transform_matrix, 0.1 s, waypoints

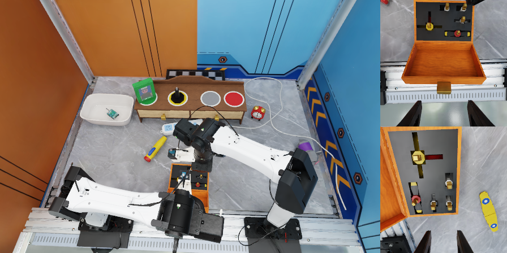R 183 -42 149, 6 2 -100, 100 -7 5, 31. L 16 9 202, 36 -1 -93, -4 -100 0, 56. Camera -134 -26 905, 54 4 -84, 4 -100 -2
right matrix: 0.070 0.996 0.056 0.183 0.997 -0.071 0.024 -0.042 0.028 0.054 -0.998 0.149; gripper: 0.031
left matrix: 0.931 -0.036 0.364 0.016 -0.033 -0.999 -0.013 0.009 0.364 0.000 -0.931 0.202; gripper: 0.056

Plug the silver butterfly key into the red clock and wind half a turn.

right matrix: 0.049 0.999 0.004 0.170 0.999 -0.049 -0.016 -0.046 -0.016 0.005 -1.000 0.128; gripper: 0.030
left matrix: 0.928 -0.044 0.369 0.017 -0.043 -0.999 -0.009 0.009 0.369 -0.008 -0.929 0.202
